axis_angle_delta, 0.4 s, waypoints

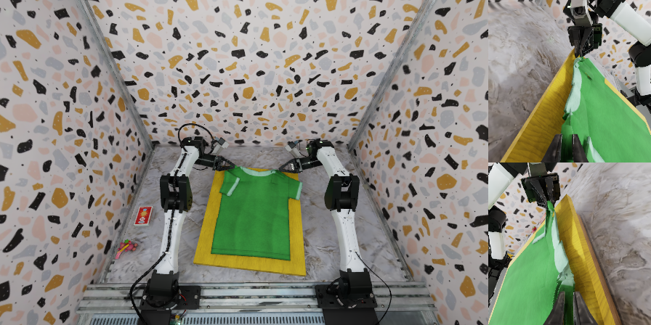R 499 -129 107, -6 95 -31, 65 -20 -74, 10. L 507 101 121, -6 -96 -27, -74 -14 66, 11. Camera -124 60 878, 65 -2 -76, -1 -100 1

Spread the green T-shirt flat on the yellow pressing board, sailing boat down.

right position: -0.6 0.3 -0.5; rotation: 0.33 0.93 0.15 3.3; gripper: 0.0
left position: 0.1 0.4 -1.4; rotation: 0.92 -0.40 0.01 2.7; gripper: 0.0
